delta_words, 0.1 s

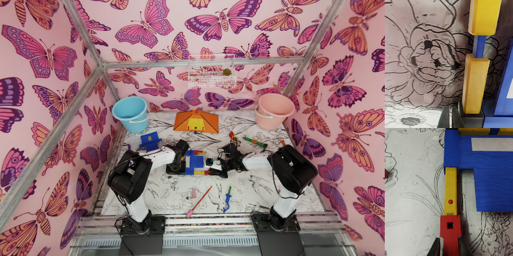R 86 850 368, -72 70 0, -1 0 100, 17. L -100 856 371, 0 100 7, 100 0 -1, 2. Camera 872, -1 78 63, 100 2 0

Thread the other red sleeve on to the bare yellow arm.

R left 16 down 5 away 3 cw 1 tipright 1 close 1 L right 7 up 1 tipright 2
